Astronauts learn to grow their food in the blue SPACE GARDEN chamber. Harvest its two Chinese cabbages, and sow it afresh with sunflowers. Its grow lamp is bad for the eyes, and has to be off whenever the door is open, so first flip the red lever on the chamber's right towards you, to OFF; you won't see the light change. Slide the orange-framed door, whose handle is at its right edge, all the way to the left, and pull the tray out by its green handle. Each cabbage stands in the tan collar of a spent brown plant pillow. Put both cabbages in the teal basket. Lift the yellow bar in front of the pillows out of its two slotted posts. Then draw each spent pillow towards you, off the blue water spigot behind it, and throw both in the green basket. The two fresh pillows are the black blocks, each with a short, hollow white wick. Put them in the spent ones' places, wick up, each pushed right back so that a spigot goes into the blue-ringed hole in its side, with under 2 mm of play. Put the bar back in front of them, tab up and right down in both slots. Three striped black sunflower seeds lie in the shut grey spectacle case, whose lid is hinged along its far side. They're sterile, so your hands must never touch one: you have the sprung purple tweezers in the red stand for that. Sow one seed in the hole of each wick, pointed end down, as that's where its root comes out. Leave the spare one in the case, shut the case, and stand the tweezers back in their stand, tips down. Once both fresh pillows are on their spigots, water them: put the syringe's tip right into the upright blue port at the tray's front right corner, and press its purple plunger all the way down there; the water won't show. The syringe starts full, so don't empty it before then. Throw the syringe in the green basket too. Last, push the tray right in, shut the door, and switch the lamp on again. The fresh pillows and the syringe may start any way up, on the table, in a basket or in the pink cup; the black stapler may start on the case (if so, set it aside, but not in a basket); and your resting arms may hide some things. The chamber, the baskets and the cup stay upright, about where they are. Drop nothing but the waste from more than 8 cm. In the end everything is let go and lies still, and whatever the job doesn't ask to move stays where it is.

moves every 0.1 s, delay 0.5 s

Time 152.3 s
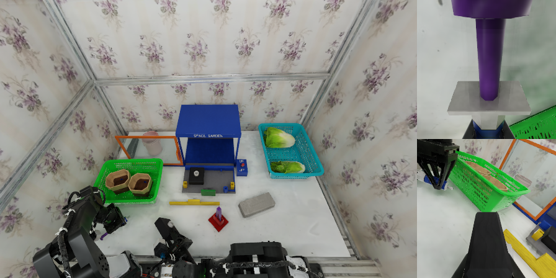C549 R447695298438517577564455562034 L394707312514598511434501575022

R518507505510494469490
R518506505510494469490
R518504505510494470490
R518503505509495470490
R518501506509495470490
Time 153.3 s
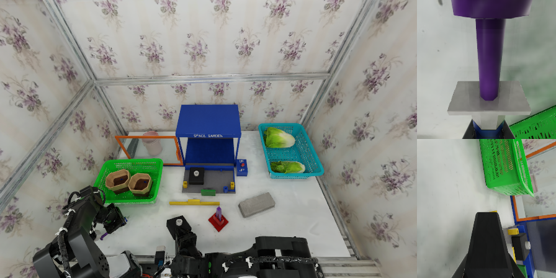C549 R457697300446541574511416554034 L394707312514598511434501575022

R509520506505499488490
R506522506504501492490
R506526506503501494490
R507521506503502495490
R507512506502502496490
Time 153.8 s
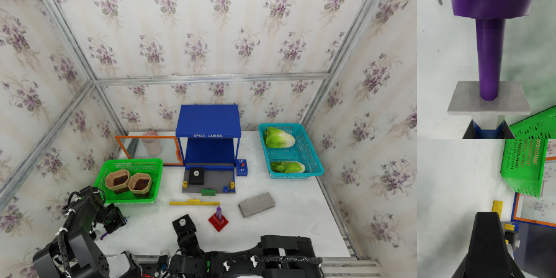C549 R461699300454549574481413546034 L394707312514598511434501575022

R505506506502502497514
R506506506502502496514
R506506506502502496511
R507507506502502496500
R507507505502502496500
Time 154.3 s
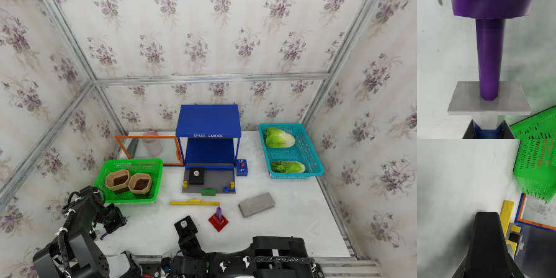C549 R461705300456550574475414544034 L394707312514598511434501575022

R506507504501502496500
R508505497501501496500
R510501490
R512498484
R513495480
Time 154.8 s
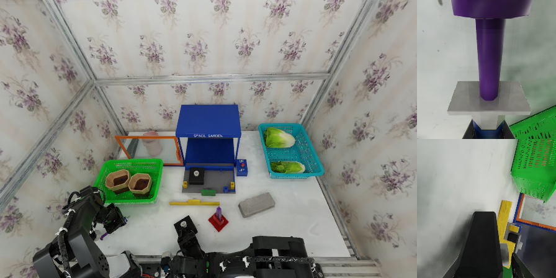C549 R461705301456549575476413543047 L394707312514598511434501575022

R512489478
R511482479498500503500
R510469481498501504500
R510461482498502504500
R509464487494507505500
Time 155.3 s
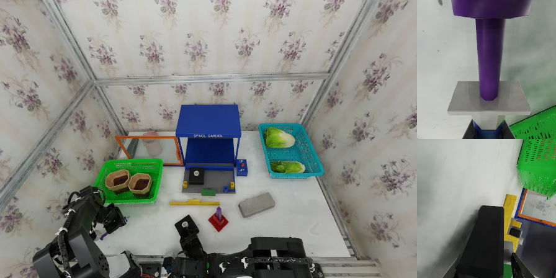C549 R464707300460550577472413542047 L394707312514598511434501575022

R505471492489513507500
R504482498486517508500
R506491501484519508500
R509499503482519506500
R509505504481519506500
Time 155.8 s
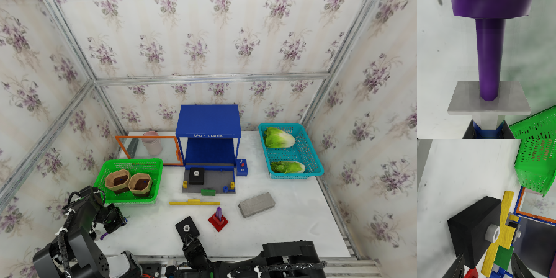C549 R468701293460550576473414542047 L394707312514598511434501575022

R508509503480519505540
R507510501480519505540
R506508500479519506528
R506507499479520507509
R506506499479520507505
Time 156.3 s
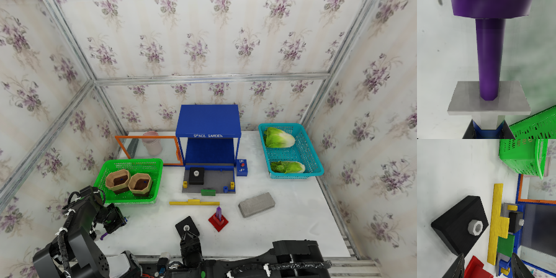C549 R467693294468556577494418557047 L394707312514598511434501575022

R505506498479520506500
R506507498479519506500
R506506498479519506500
R507506497479519506500
R505505497478520506500
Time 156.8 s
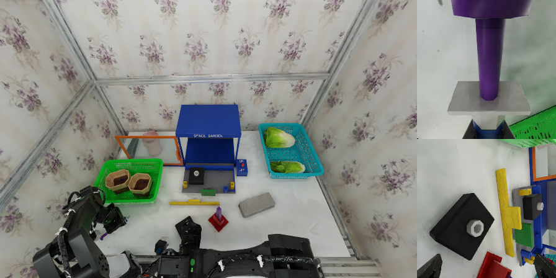C549 R467694298479567571519432570095 L394707312514598511434501575022

R504505496478520506500
R504505495478520506500
R505505494478520506500
R505505494478519506500
R504504494479519506500
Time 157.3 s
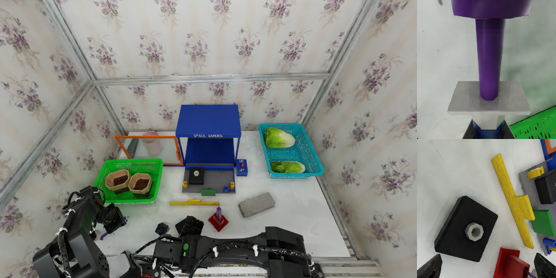C549 R467694301487579560544450575095 L394707312514598511434501575022

R503503494479519507500
R502503493478519507500
R502503493478520507500
R501507493482515505500
R501511491486510503500
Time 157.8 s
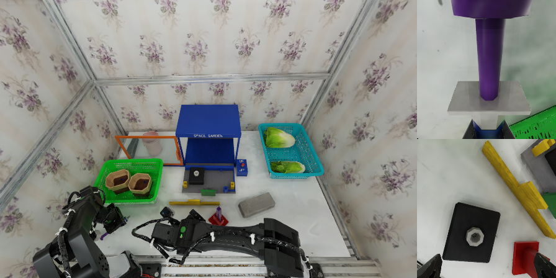C549 R466695304491588546567472569095 L394707312514598511434501575022

R500513490489506501500
R500513490491504500500
R500513492492503500500
R500512494493503501500
R500512494493503501500
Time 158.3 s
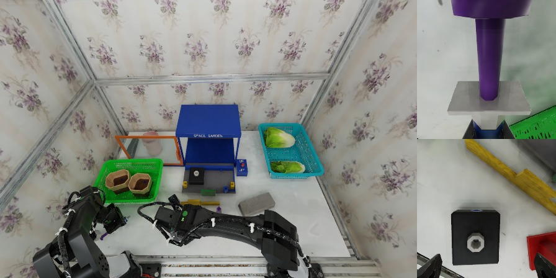C549 R466695307490594531583491554095 L394707312514598511434501575022

R501512494493503500500
R501510492494502499500
R502508491494501499500
R503505491495500499500
R503504491495500499500
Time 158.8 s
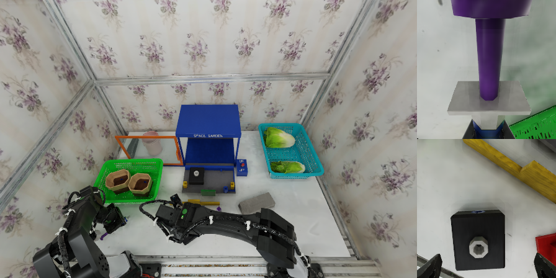C549 R466699307489596527586496551095 L394707312514598511434501575022

R503504491495500499500
R503504491495500499500
R504503493496500498500
R504503494497500498500
R504502496
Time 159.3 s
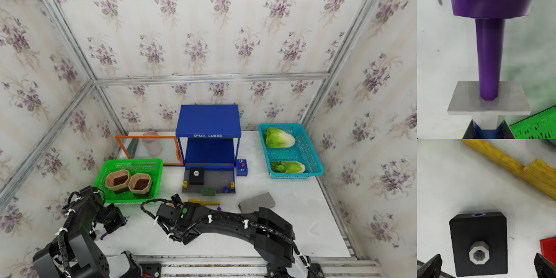C549 R465701307489596525587497549095 L394707312514598511434501575022

R503501497
R502501499
hold
hold
hold
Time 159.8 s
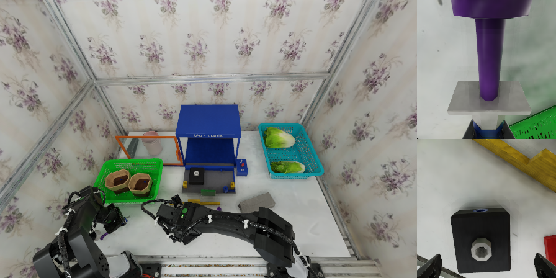C549 R465701306489597522587499549095 L394707312514598511434501575022

hold
hold
hold
R495499496501496501500
R491500493501493501500
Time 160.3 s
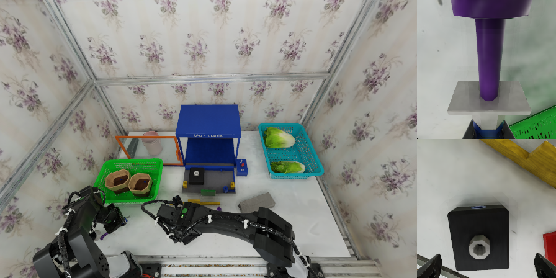C549 R466702305490597521587499549095 L394707312514598511434501575022

R492499494501494501500
R492499496501495502500
R491509501501496502500
R490521506501497503500
R490529507501498502500
R492532507
R491524508
R491516508501499504500
R492507507501499504500
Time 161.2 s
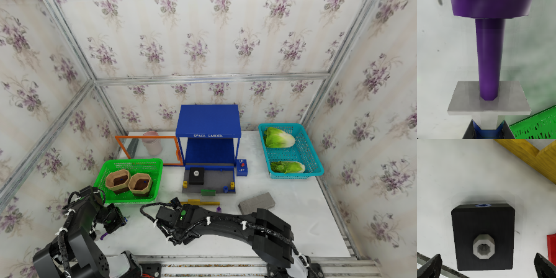C549 R465703304490597521585498552095 L394707312514598511434501575022

R494503506501499503500
R495501504500499503500
R496501504
R497501503
R498501503
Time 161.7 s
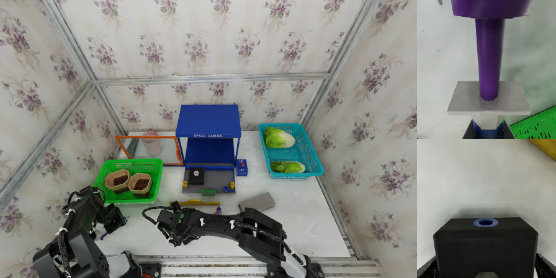C549 R464714305491597521585497553095 L394707312514598511434501575022

R499501502500499501473
R499500501500499500473
R499500501500499500486
R499500500500500500492
R499499500500500500492
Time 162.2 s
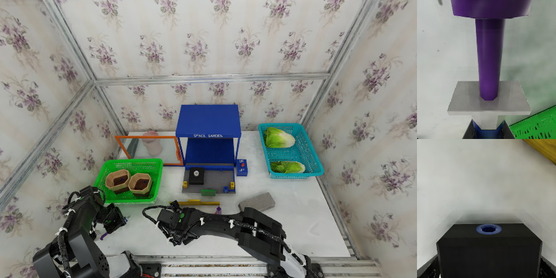C549 R463714306489597521585499553095 L394707312514598511434501575022

R499499500500500500492
R499491500
R499483500
R499474500
R498466501
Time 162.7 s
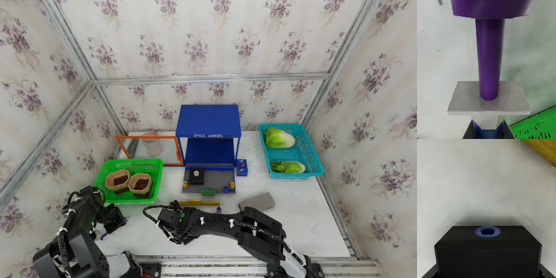C549 R463715306488597521584499554076 L394707312514598511434501575022

R499470501
R500477501
R502482500
R500482501
R498482501502500503490
R498482501502500503490
R497482502502500504490
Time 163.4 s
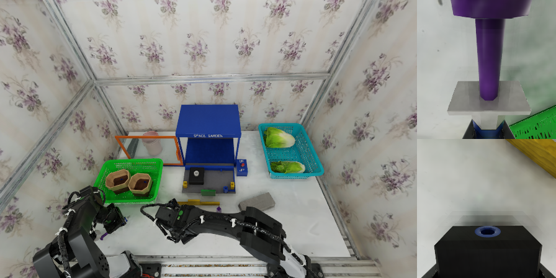C549 R462710306489597520584498554076 L394707312514598511434501575022

R497482502502500504490
R496484502502500504490
R497491502
R499499501
R501504501
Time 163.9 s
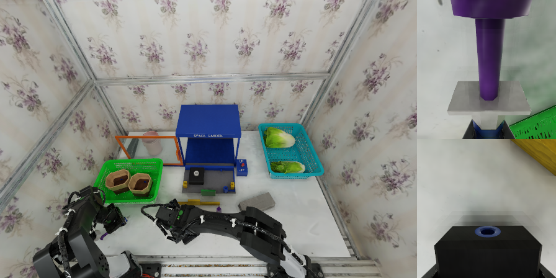C549 R463710306491598519584497554076 L394707312514598511434501575022

R501504501
R501504501
R501504500
R501504500
R501504500
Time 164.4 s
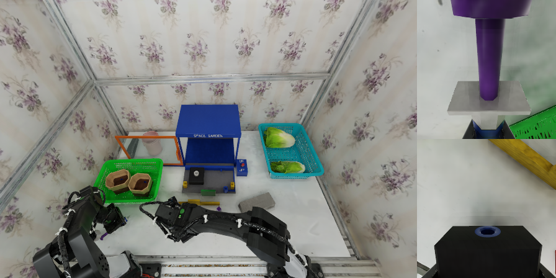C549 R462705306487597521584500554076 L394707312514598511434501575022

R501504500
R501504500
R501504499
R501504500
R501504500
R501503499
R501503500
R500502500
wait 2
R507493511
R514484521
R525472536
R533460544
R532455540499501501490
R527454533499502503490
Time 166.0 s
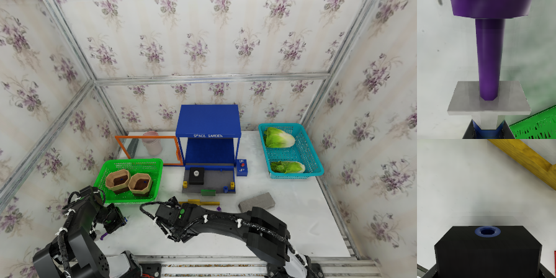C549 R462705307487597521584499554076 L394707312514598511434501575022

R521459527499502503490
R513468515499501503490
R514472516498504502490
R518473520499508503490
R521471528499511503490
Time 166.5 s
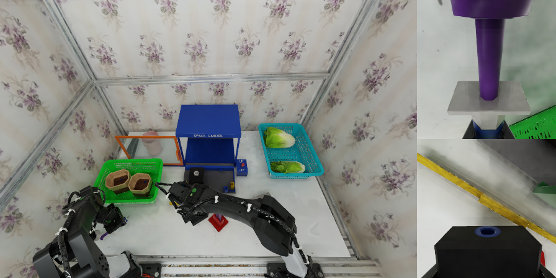C549 R474700323491597522587496550076 L394707312514598511434501575022

R518476522499509503490
R518480522499510503490
R519486523499512502490
R522488528499514502490
R516490524499512502490
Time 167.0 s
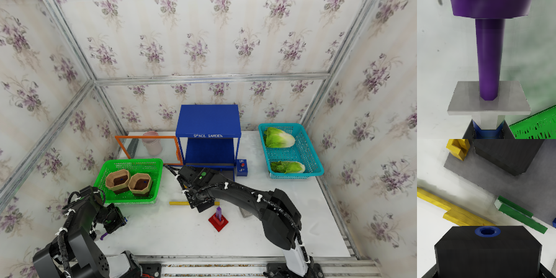C549 R481693334493597522590496543076 L394707312514598511434501575022

R517498525499513501490
R518506525498513500490
R521509529498515500490
R517506524498512500490
R517505525499513500490
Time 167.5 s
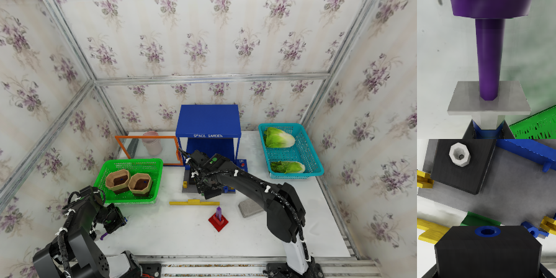C549 R490688346495597524596498529076 L394707312514598511434501575022

R514505523500511500490
R514507522500511501490
R513508520499510500490
R509504516500508501490
R503505511501506501490
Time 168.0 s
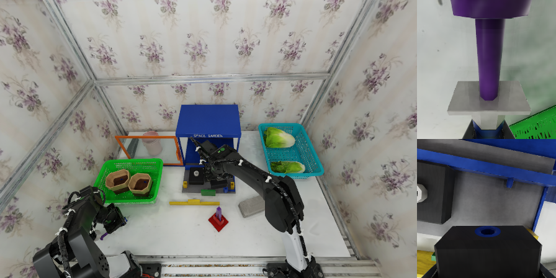C549 R499691357499597523599498513076 L394707312514598511434501575022

R499506506501504501490
R498508505501503501490
R499511504500503501490
R501514503499503500490
R502514502499503500490
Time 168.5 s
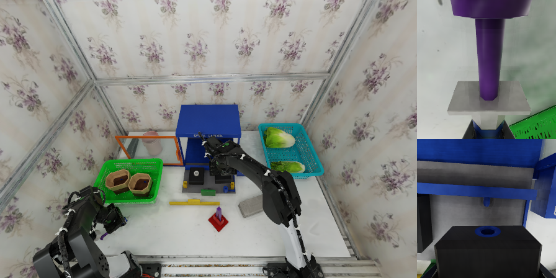C549 R505695364503597522600497502076 L394707312514598511434501575022

R502514503499503500490
R502512503499503500490
R501509503
R501506501
R501505500
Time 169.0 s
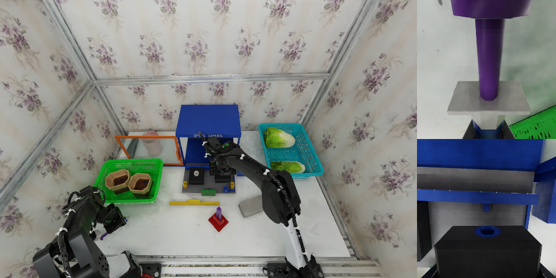C549 R504697365502597523600498501076 L394707312514598511434501575022

R501504500
R500504500
R500503500
R500503500
hold
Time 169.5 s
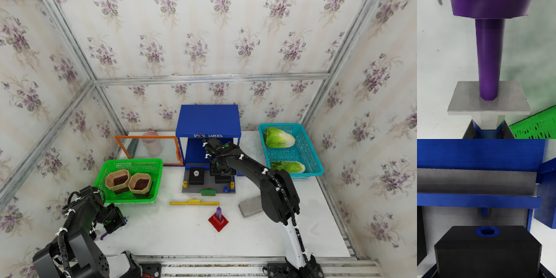C549 R505699366503597523600497500076 L394707312514598511434501575022

hold
hold
hold
R497501500501501501490
R494503500501502502490
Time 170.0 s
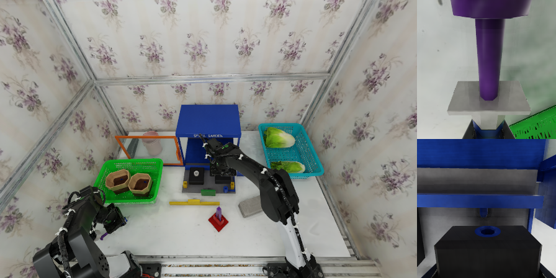C549 R505700366503597522600497498076 L394707312514598511434501575022

R494503500
R495503499
R497503498
R497503497
R497503497
R497503497
R498509497
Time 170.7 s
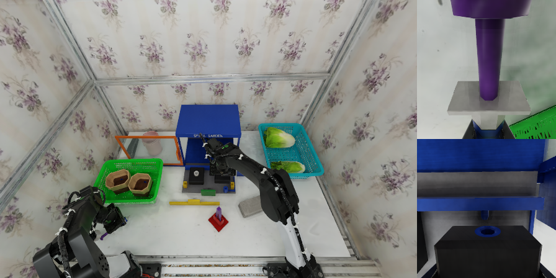C549 R504700367502597524600499496076 L394707312514598511434501575022

R498516498
R498521498
R497521500
R496517501
R495513502
R495506502
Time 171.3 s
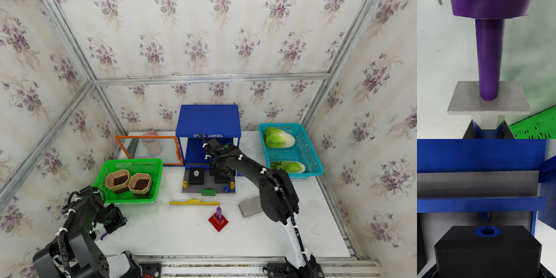C549 R505702367502597523600499495076 L394707312514598511434501575022

R496502502
R496500501
R496500501
R496500501
R496500501
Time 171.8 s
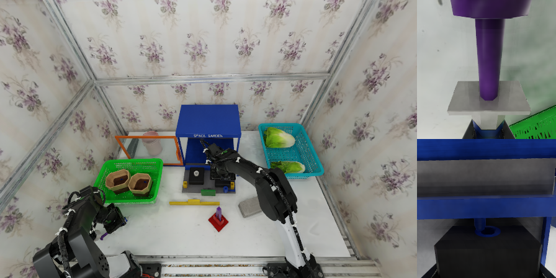C549 R505710366503597522600498495076 L394707312514598511434501575022

R496500501501499501514
R496500501501499501514
R497500501501499501511
R501500498
R503501496
R503500496
R503485496
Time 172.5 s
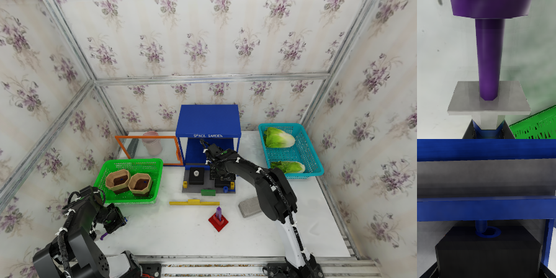C549 R504710366502597523600499495084 L394707312514598511434501575022

R502470495
R501457492501500500500
R499447491504500501500
R499457477510500501500
R498467471515500501500
